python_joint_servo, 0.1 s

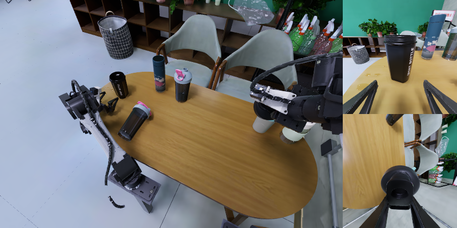R joints 19 76 99 -71 0 -71, 304 -130 352, 63 22 -74, 77 -8 63, 41. L joints 69 140 59 79 71 1, 308 599 63, 100 -4 -1, -4 -100 1, 92. Camera -119 3 714, 56 28 -78, 46 -89 0
right.servo_j([0.329, 1.328, 1.726, -1.235, -0.007, -1.244])
right.gripper.move(0.041)
left.servo_j([1.209, 2.435, 1.037, 1.375, 1.245, 0.010])
left.gripper.move(0.092)

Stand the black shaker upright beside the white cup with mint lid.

right.gripper.move(0.000)
left.servo_j([1.149, 2.461, 1.091, 1.348, 1.181, 0.002])
left.gripper.move(0.093)
